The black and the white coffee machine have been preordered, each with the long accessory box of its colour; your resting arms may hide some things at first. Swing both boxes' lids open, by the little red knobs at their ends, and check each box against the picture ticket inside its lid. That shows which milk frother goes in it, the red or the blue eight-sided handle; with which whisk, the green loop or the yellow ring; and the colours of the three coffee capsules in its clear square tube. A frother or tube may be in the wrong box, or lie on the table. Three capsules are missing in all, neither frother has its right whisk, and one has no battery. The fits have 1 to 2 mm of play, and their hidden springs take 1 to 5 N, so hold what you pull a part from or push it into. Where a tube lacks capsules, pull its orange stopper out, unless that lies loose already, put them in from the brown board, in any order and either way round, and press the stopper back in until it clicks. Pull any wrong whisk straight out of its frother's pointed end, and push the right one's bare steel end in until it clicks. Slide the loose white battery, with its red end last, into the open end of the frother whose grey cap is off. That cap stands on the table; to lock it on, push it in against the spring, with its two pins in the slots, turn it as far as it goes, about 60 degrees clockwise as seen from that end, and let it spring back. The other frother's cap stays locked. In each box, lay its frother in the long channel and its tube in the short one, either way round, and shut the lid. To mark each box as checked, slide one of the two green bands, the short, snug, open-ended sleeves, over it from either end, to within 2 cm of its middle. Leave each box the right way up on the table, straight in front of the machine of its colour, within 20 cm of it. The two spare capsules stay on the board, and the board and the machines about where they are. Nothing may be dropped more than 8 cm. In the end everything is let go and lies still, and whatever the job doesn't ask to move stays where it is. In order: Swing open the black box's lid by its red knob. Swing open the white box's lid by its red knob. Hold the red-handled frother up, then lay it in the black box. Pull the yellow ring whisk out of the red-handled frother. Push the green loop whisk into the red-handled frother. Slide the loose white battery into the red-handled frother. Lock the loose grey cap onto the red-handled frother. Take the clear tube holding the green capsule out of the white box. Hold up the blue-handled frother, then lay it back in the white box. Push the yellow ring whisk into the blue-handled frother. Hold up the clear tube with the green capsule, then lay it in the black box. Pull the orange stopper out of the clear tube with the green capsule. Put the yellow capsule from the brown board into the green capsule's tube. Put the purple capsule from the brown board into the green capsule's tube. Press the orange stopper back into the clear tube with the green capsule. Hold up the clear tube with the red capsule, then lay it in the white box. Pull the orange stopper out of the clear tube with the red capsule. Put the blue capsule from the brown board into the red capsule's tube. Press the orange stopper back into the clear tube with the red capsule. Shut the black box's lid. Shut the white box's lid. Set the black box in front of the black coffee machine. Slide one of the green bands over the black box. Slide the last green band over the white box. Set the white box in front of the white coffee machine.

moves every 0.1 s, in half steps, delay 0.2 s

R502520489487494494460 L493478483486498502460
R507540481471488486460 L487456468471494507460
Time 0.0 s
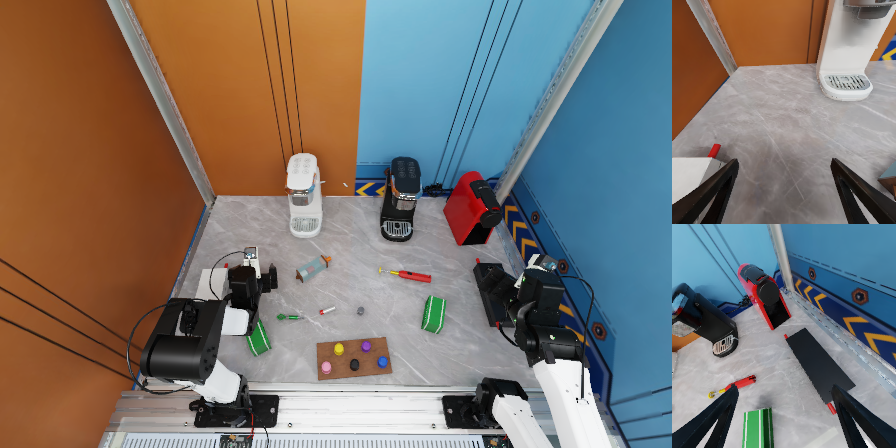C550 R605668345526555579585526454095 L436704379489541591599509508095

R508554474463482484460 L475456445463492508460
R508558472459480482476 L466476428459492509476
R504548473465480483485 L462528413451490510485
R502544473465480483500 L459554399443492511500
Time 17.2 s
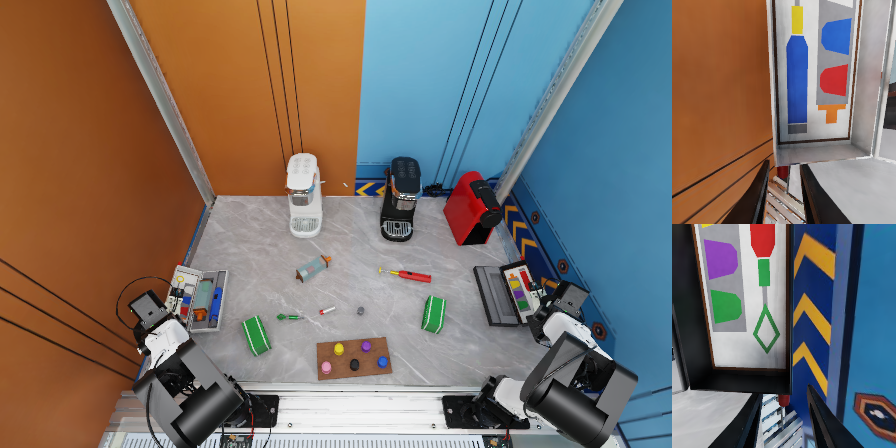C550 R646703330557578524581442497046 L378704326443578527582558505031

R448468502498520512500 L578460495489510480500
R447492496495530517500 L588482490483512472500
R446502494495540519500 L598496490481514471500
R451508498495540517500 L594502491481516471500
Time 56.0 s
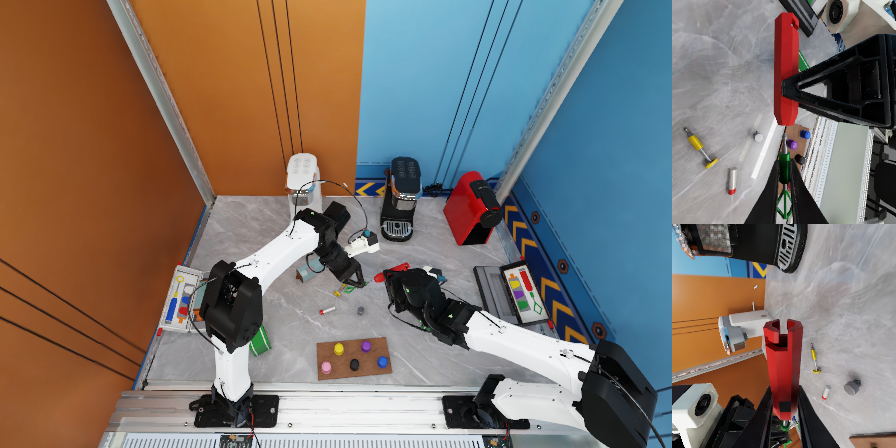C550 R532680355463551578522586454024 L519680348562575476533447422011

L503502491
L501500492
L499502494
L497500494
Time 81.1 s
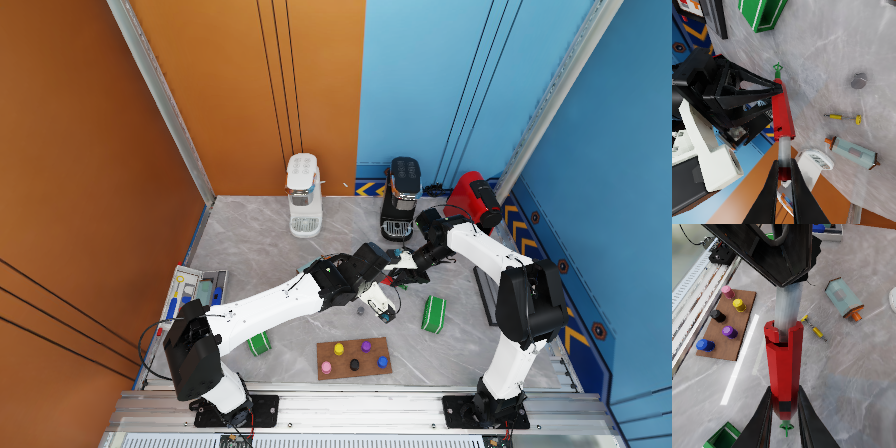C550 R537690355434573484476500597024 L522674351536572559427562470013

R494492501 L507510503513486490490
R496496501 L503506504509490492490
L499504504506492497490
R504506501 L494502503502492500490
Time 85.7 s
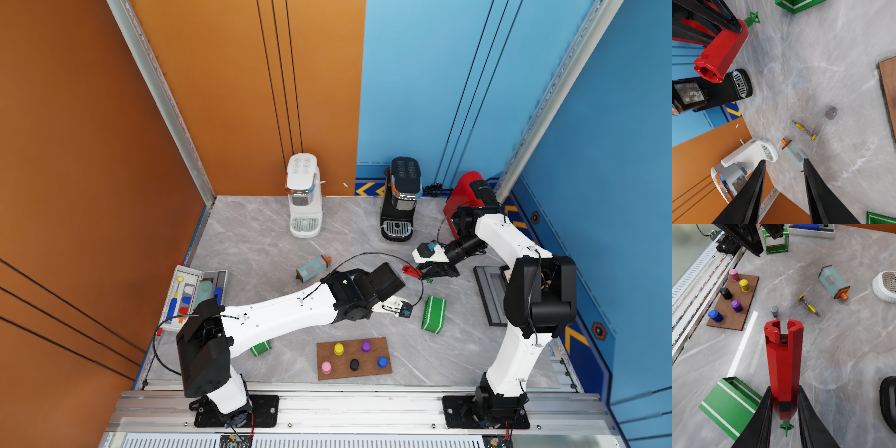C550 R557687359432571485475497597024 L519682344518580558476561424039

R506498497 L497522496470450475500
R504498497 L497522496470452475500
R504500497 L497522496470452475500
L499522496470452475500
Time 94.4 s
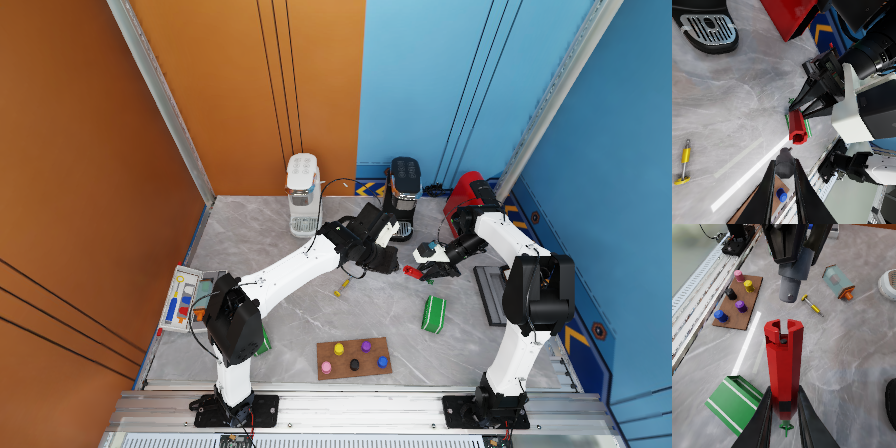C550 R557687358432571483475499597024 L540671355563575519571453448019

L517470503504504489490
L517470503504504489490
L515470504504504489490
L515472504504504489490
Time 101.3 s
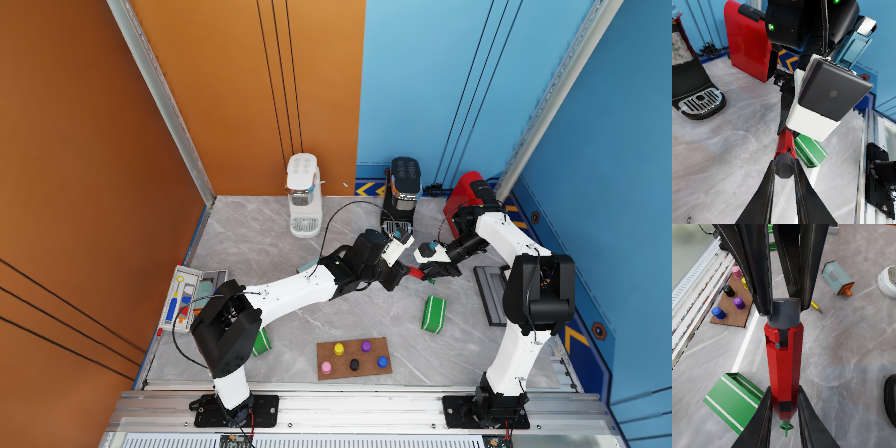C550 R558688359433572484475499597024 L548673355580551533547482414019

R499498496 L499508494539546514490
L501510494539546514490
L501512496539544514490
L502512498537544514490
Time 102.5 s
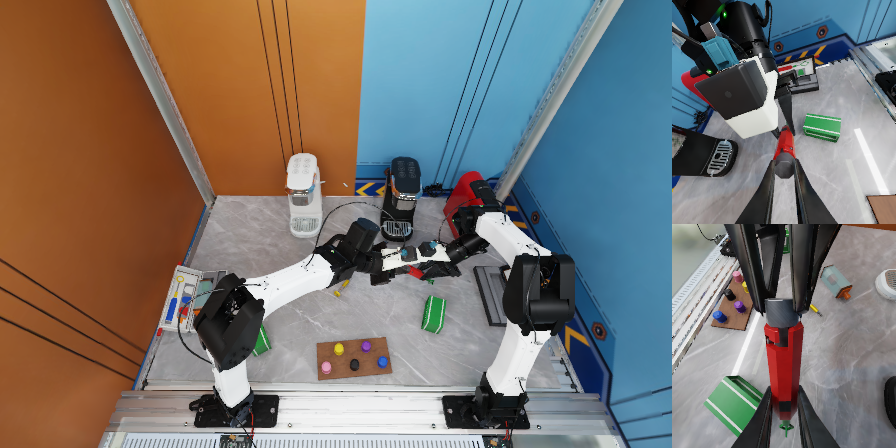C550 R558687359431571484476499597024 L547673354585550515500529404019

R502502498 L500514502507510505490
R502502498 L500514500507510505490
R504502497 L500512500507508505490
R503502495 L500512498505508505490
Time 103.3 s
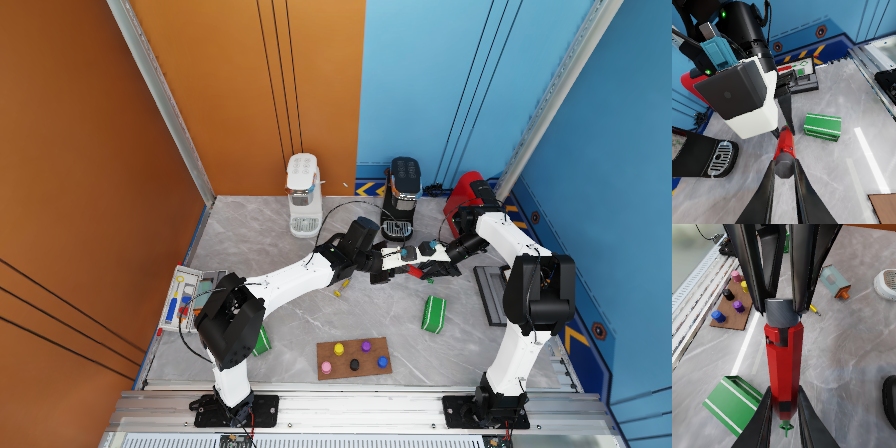C550 R557686358431570482475500597024 L547674355585551514497531405035

R513512516505502495490 L498496498
R520520523507504495490 L498482498
R518520523507504495490 L500478500
R516520522507504495490 L500476500
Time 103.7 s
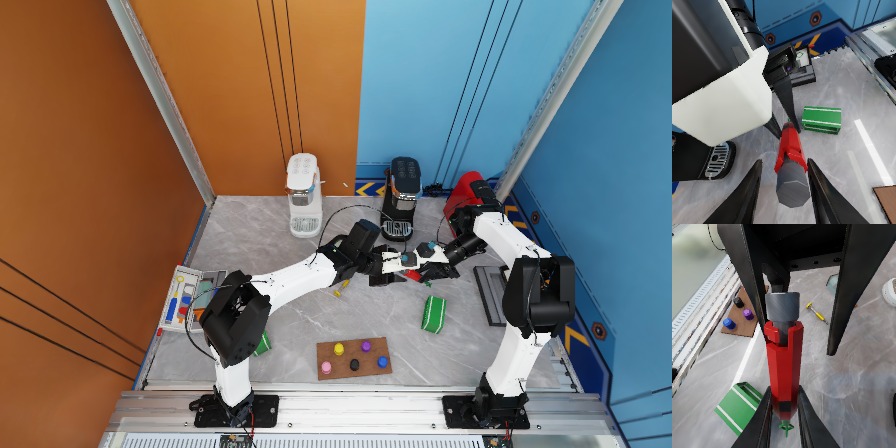C550 R555685356431569480474501596024 L547678354583554512493532405047

R511520516505502495490 L502476500
R508518509 L481468495
R505512505 L460460492
R520484501497504494490 L439462488496494499500
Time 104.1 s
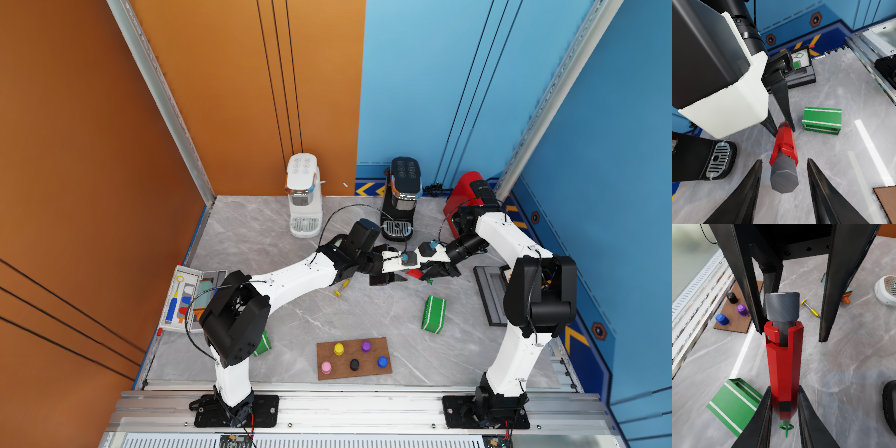C550 R557686358431571484475497597024 L547677354584553513494532406047

R534456499497510494490 L421476488492490501500
R540440496497512494490 L425502488489490506500
R533448493495514493490 L421526490479482509500
R522464486491516493490 L416540491476476512500
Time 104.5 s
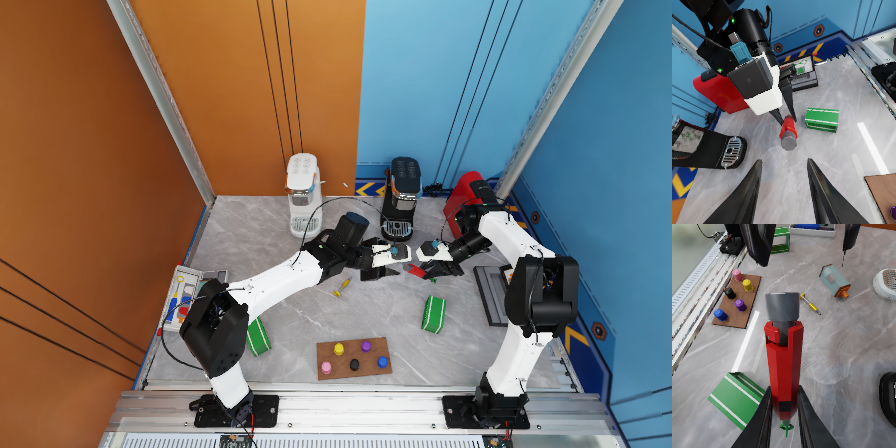C550 R561684360432572486478498598024 L537668354585551517499533406047

R512472484491514493490 L426542492476476512500
R512478488491516493490 L422538496478472512500
R516482487491520493490 L417536501478468512500
R514484488491518493490 L423538502480472511500
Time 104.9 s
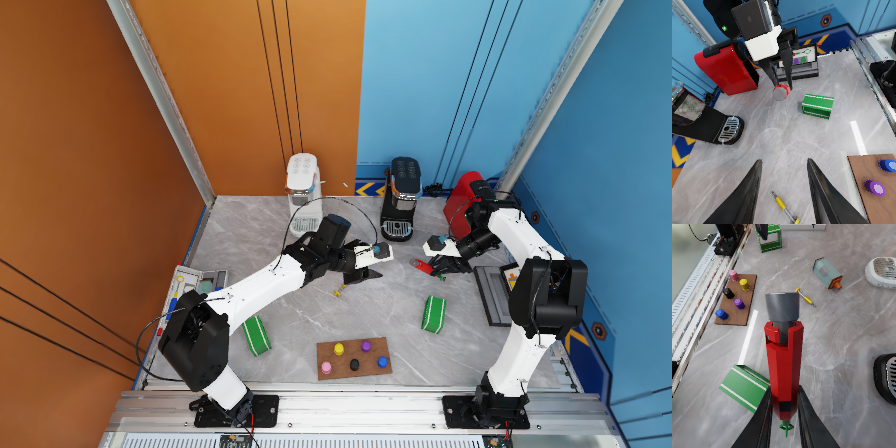C550 R565682359434574488486503599024 L526670354580556521509524403047

R522488488490526489490 L417538501478470514500
R529492493490532487490 L415540502476468514500
R527494494492530487490 L425542498478472514500
R532494499494534485490 L416542497476468514500
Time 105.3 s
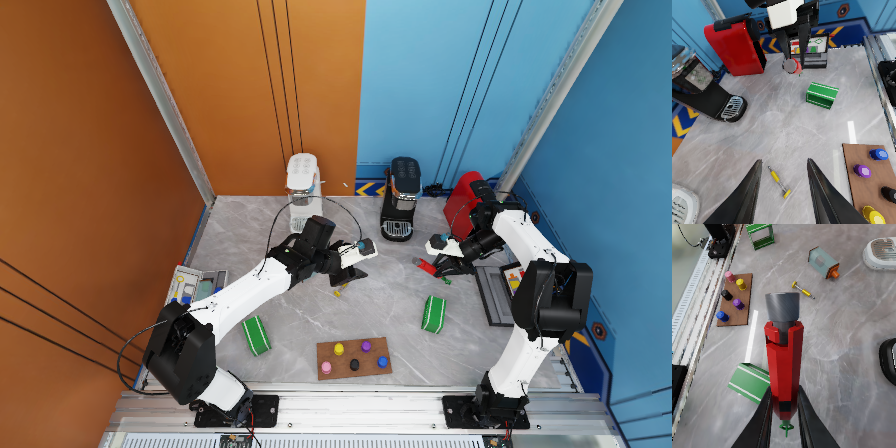C550 R568683358436576490496509599024 L516672355576560526519517403047

R533498501494536485490 L412544496476468514500
R529496501494532487490 L422542494478470514500
R533498503494536485490 L416542495478470514500
R535498502493538483490 L414544494476468514500
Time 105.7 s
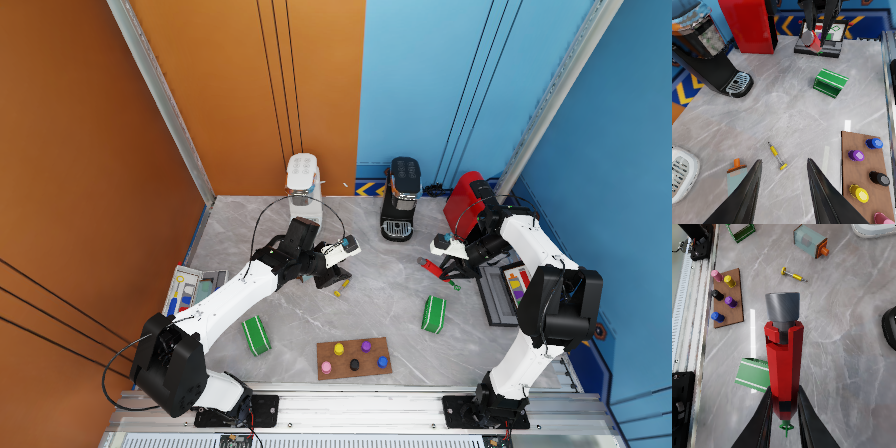C550 R573685357441581496515516598024 L503674356568566531534509406047

R529498501494534485490 L420544495478472514500
R533496503494536485490 L416544493476470514500
R535498504494538485490 L414546492474470514500
R533498503496534486490 L421544490476472514500
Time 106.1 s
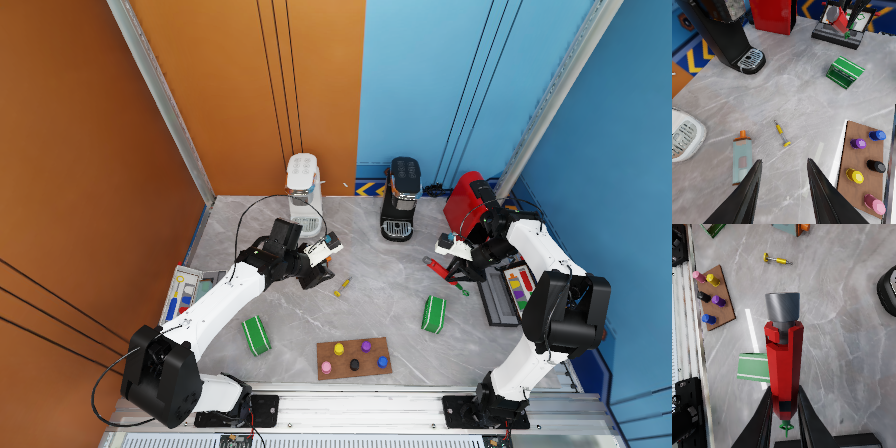C550 R578686357447585500532520593024 L492677357561571534547503412047

R535498502495536485490 L417544487476470514500
R537498504495538483490 L415546485474470514500
R531496505495532485490 L423542486476474514500
R535498506495536483490 L417544487474472514500
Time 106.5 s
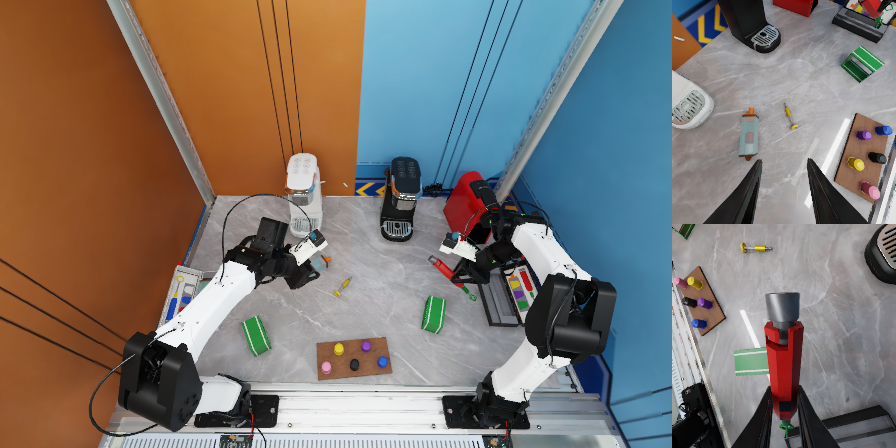C550 R583688357453588503548522585024 L480679358553576536559497419047

R537500506495538483490 L414542483474470514500
R533498505495534485490 L425536486478474512500
R537496504495536483490 L421536486476472514500
R539498506495538481490 L417536487474470514500
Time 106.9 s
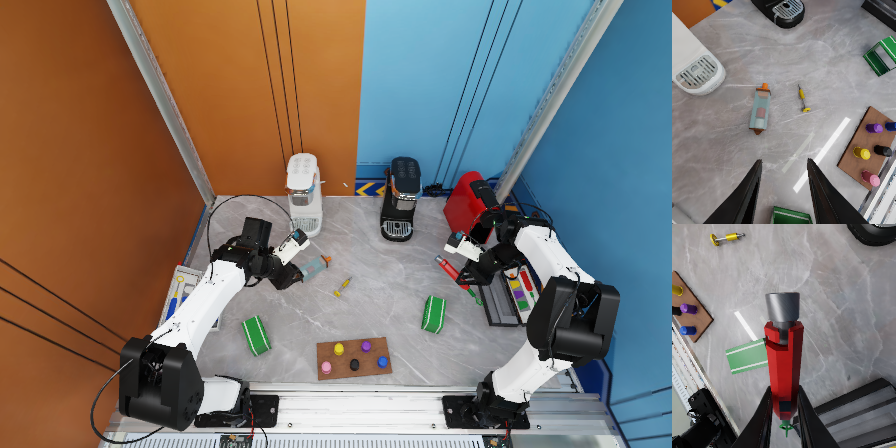C550 R588690357461592505563523574024 L469683358545582536570493429047

R535496504497534484490 L425532490478474512500
R537498504497536482490 L422532492476472512500
R541498505497540480490 L418536491474472512500
R535496506497534482490 L428534491476474512500
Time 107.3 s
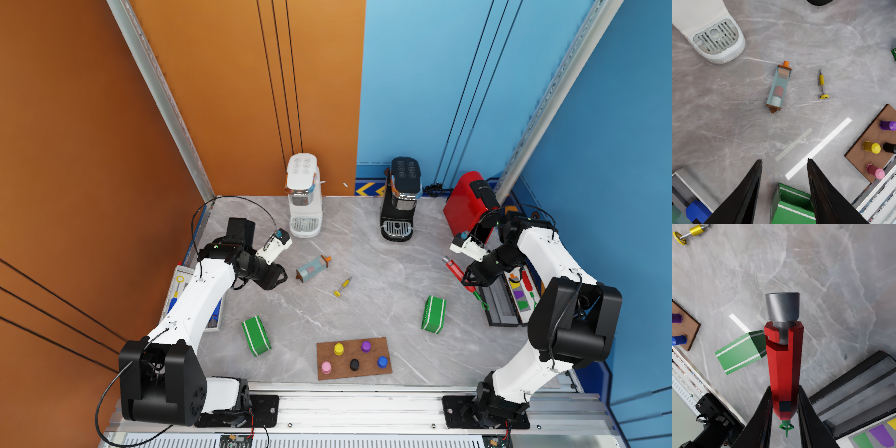C550 R592692356467594505574523563024 L459685358538586535578491438047

R539496506497536482490 L421534490474472512500
R543498505497538480490 L419534489474472512500
R537496506497534482490 L429530489476476512500
R539500506497536480490 L421532488474472512500
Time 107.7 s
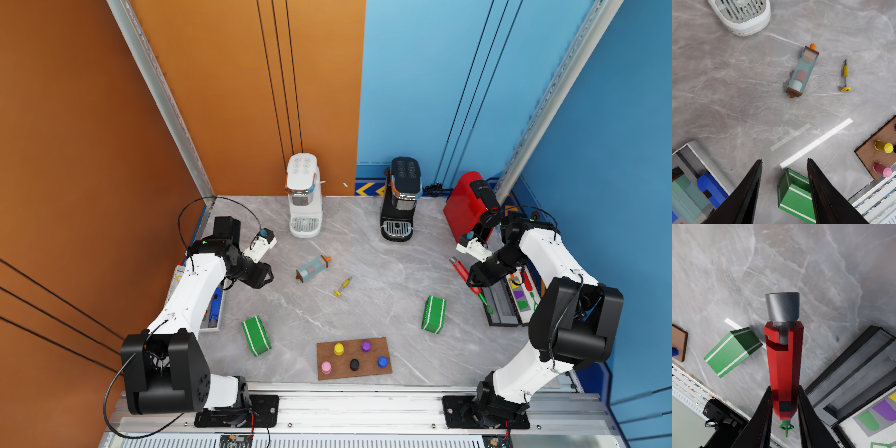C550 R597694356476597504587519546024 L446688359528590532587489453047

R543502505495540481490 L419534485472472513500
R539502506495534483490 L429530487475474510500
R543504505495536481490 L422532484474472512500
R544508507493538479490 L420532482472472513500
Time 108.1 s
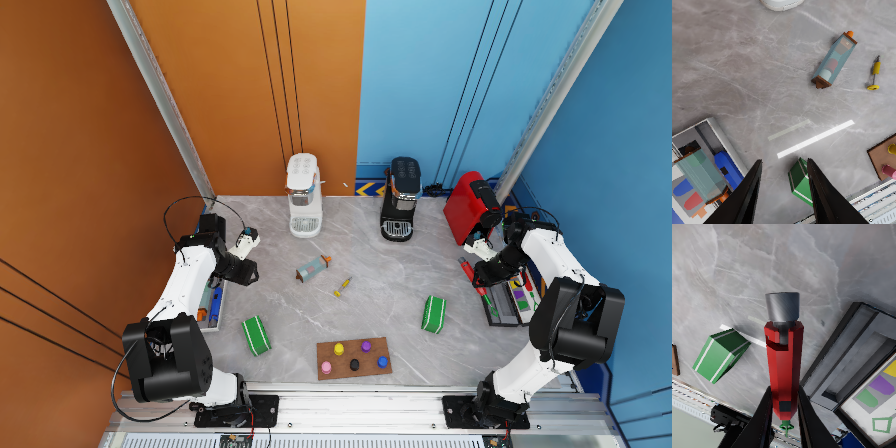C550 R602695355484599503594514531024 L434690360520594528593490466047

R540506510493534483490 L431530485473474510500
R544508511493538481490 L422532482471472511500
R549504512495540479490 L420534480471470511500
R543498515497534480490 L430530481473474508500
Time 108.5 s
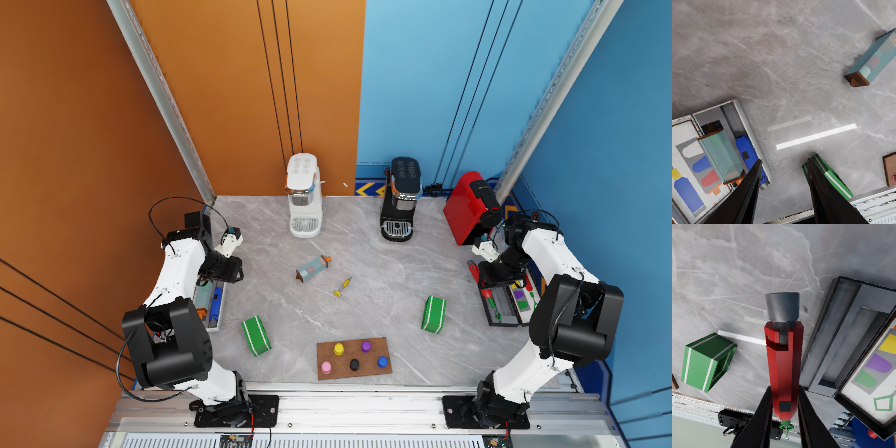C550 R606698354490599498598510516024 L425692360514596523597491478047

R540508520499528482490 L426532480471472511500
R536520523502522486490 L424532478469470509500
R532520521502516488490 L432528479473474508500
R528524522504510489490 L429536475473472508500
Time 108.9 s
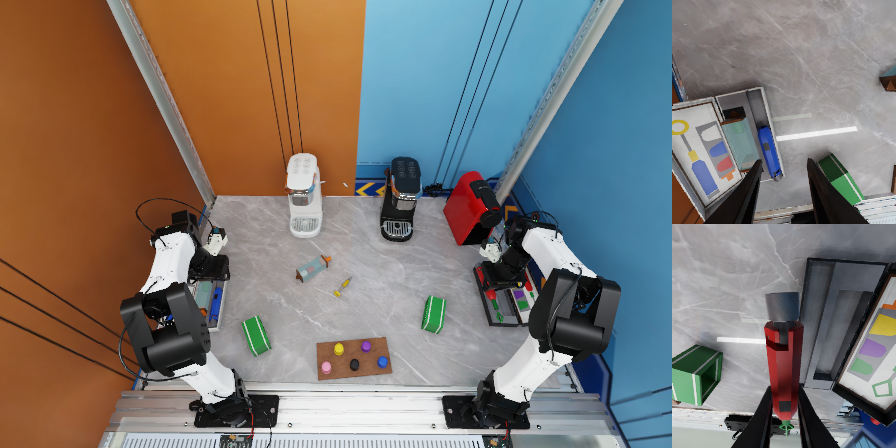C550 R611701355496600494600504501024 L411695361506598516600494494047

R522524521505506491490 L437538472473476508500
R517524519505504493490 L446536476473478506500
R517522518505502493490 L456544477477484506500
R517518518505502493490 L472548476480490503500
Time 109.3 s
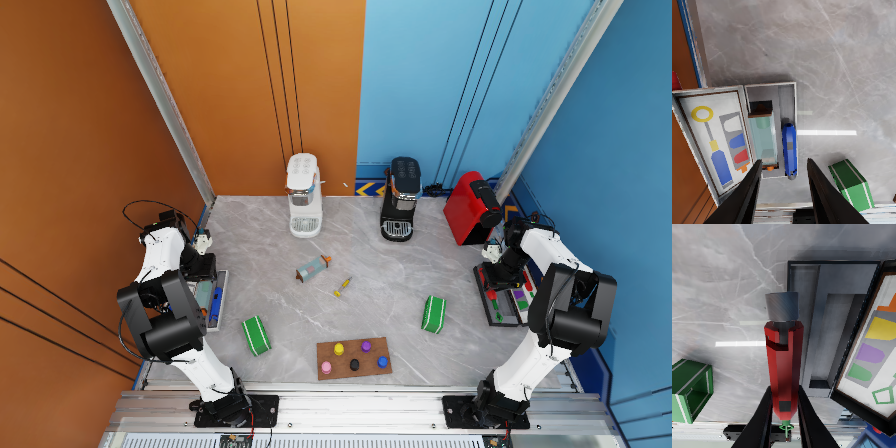C550 R613704356498600494600502498024 L402698361502599511600497505047

R517516518505502493490 L480548475484492503500
R515514518505502495490 L482550479486494500500
R514510514503502495490 L486548478484494501500
R514508514503500495490 L492548477484496501500
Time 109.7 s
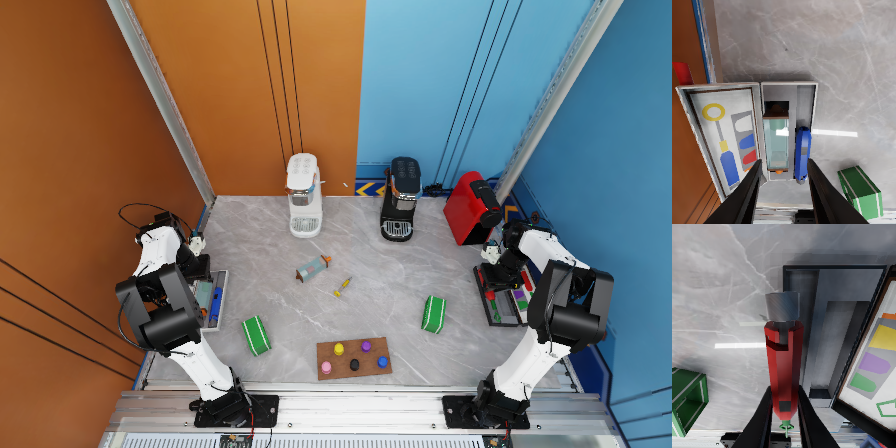C550 R614707358498600495600502498024 L399700361501600509600499509047

R515508516503500495490 L496548476486498500500
R515508518503500493490 L498548476486498500500
R515506520505500493490 L498548476486498500500
R515502520505500493490 L498546478488498500500
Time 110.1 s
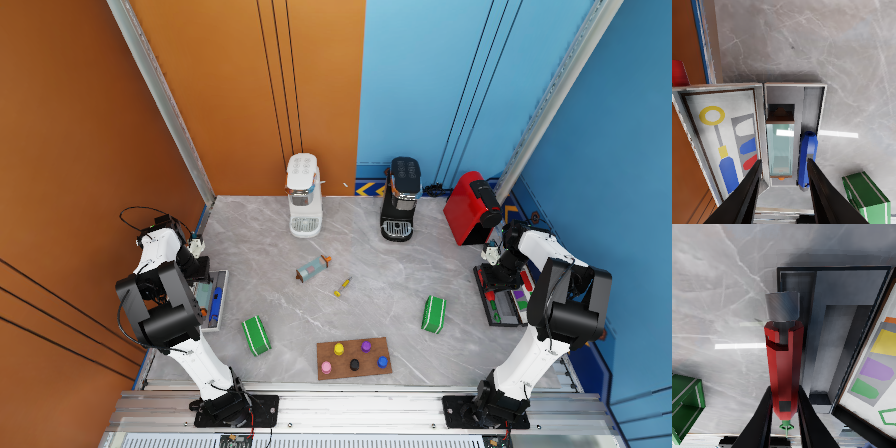C550 R614709358497600494600502497024 L398704361500600508600499509047

R513498520507500493490 L498542476486498500500
R513496516505500495490 L500536476486498498500
R513496516505500495490 L498532476486498498500
R512494514505500495490 L500530476486498498500
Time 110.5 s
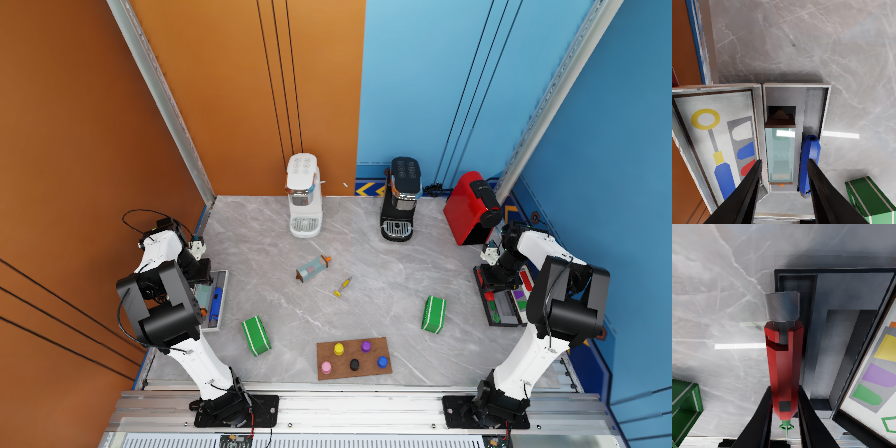C550 R615710359497600494600502497024 L398706361500600508600499509047

R512494514505500493490 L500528476486498498500
R510494515505498495490 L500528476488498500500
R508494513505498495490 L500524478488498500500
R506494511 L501518482492498499500
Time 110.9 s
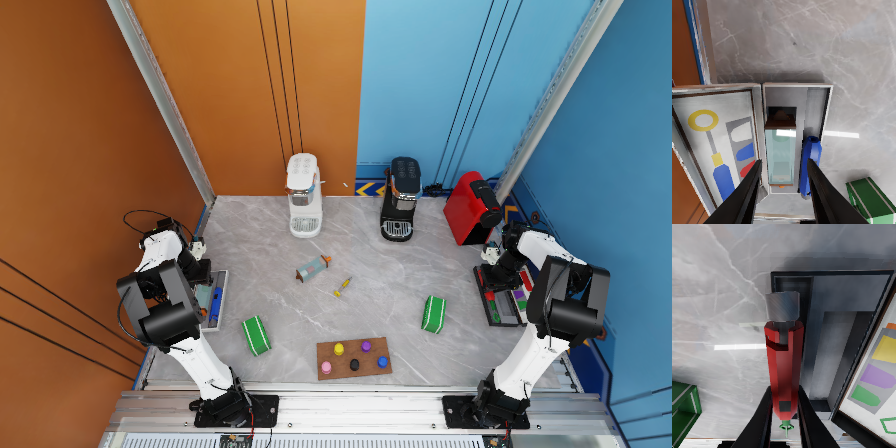C550 R616710360499600495600501497024 L398708360501600505600499510047

R503496506 L499506492
L499502494
hold
hold
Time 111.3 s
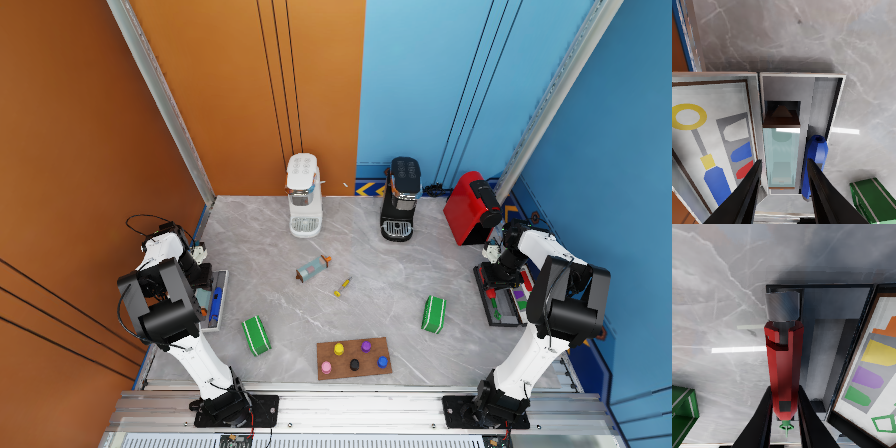C550 R616710361500600497600500497024 L397709359500600503599499510047

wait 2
R498504498 L502502498
R500506498 L499506496500502500500
R500510498 L499510494
R499514496 L498510498
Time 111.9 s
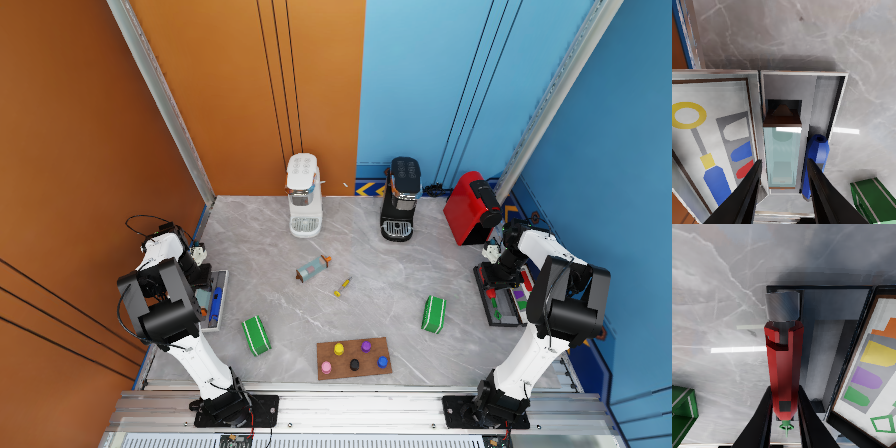C550 R616710361500600497600500497024 L398710358501600501599499511047

R499516494 L494510503
R501520492 L493510509
R500522490 L493514509
R500526486 L493516509
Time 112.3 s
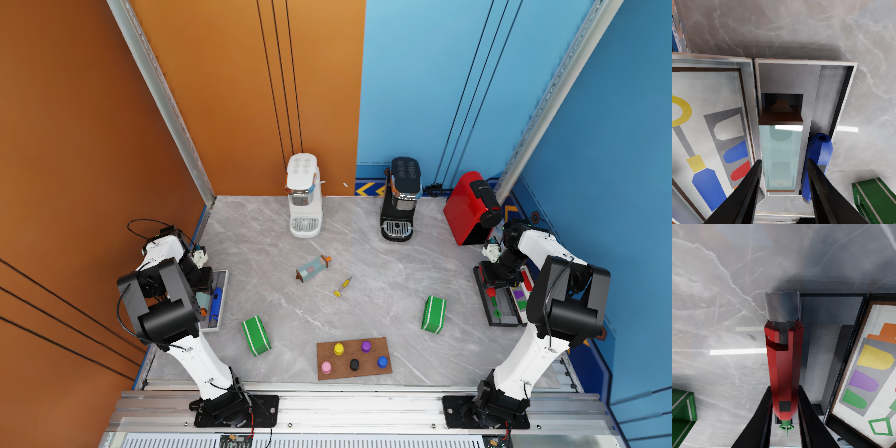C550 R617710362501600499600499498024 L398712356501600501599499511047

R500526486 L493518509
R499526484 L493518509
R498522486 L493512509
R498520486 L493506509
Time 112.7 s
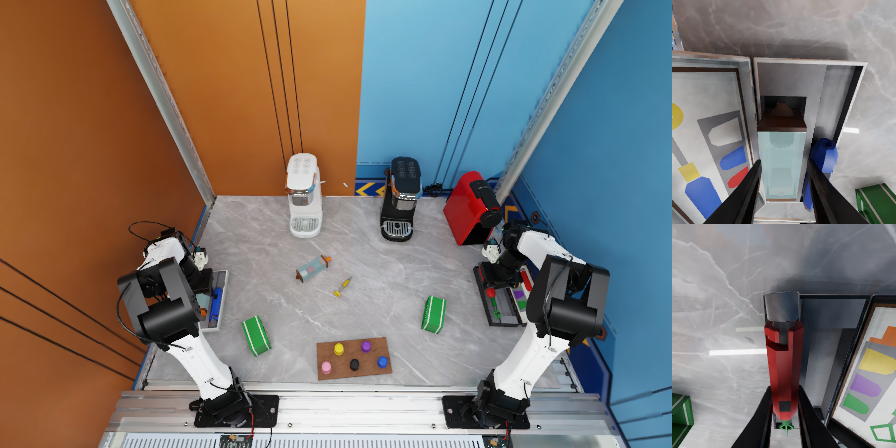C550 R617711362501600499600499498024 L398714356501600501599499511047

R498516486 L493504509
R498516486 L495504509
R497516484 L493504509
R497516484 L493504509
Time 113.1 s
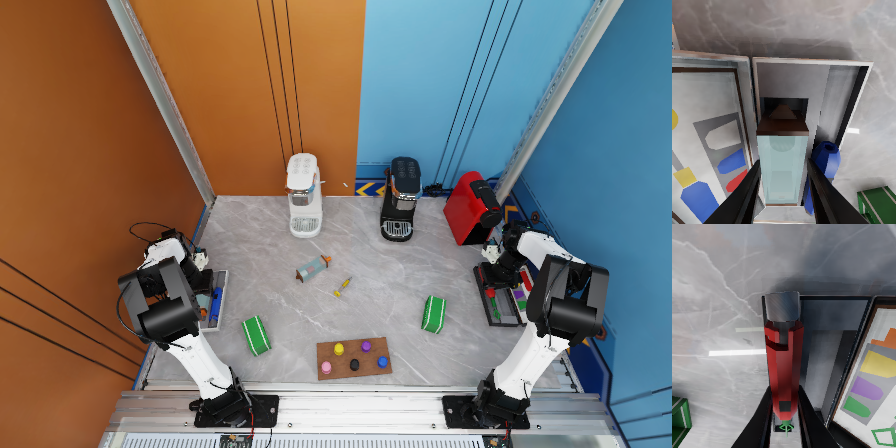C550 R617712362501600499600499498024 L398715356501600501599499511047

R498514486 L495504507
R499508492 L495504507
R499506494 L497504505
R499504494 L497504505
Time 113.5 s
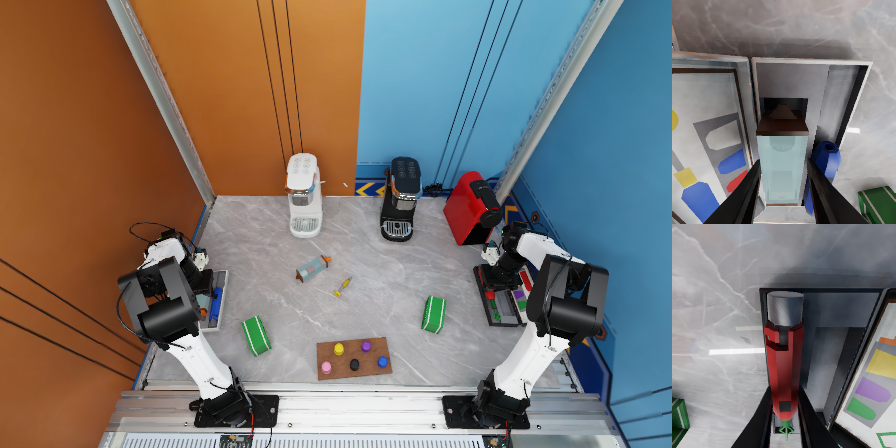C550 R617713361501600498600499498024 L398715356501600501599499510047

R499504494 L497504505
R497504494 L499504504
R499504494 L498504502
R499504494 L498504502
R497504494
R497504494
R499504494
R499504494 L500504502500500500460
R499504494 L500504500500500500460
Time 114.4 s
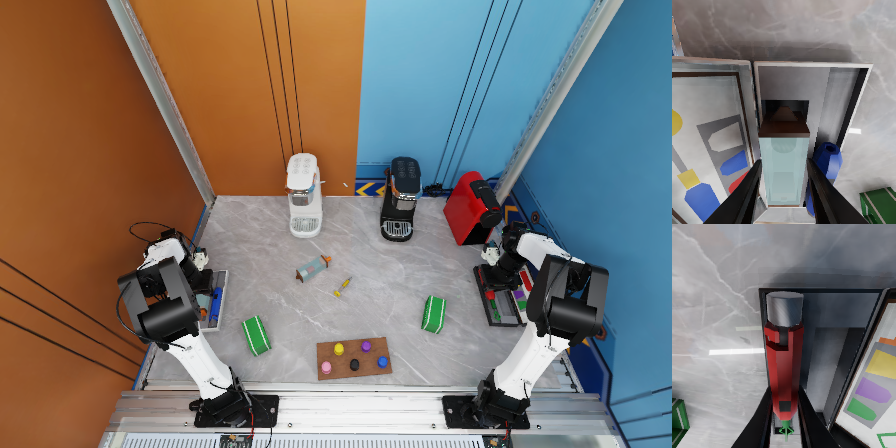C550 R617713361501600498600499498024 L397715357501600502600499510047

R497502494 L502502500498500498464
R497502494 L504502499498500498464
R499502494 L502474502498502498464
R499502494 L503444504
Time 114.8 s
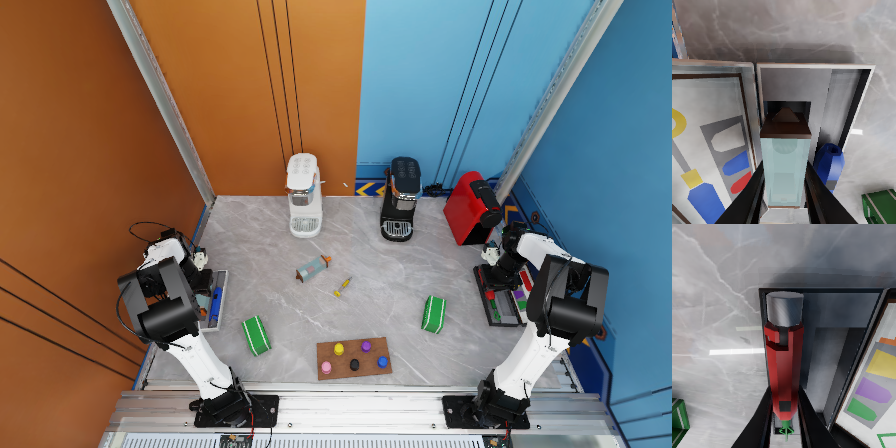C550 R617713361500600498600500498024 L397715357500600502600500510037

R499502496 L507416507500510498490
R499502496 L515392506502520500490
R499502496 L520398501502522500490
R499502496 L545404489500530500490
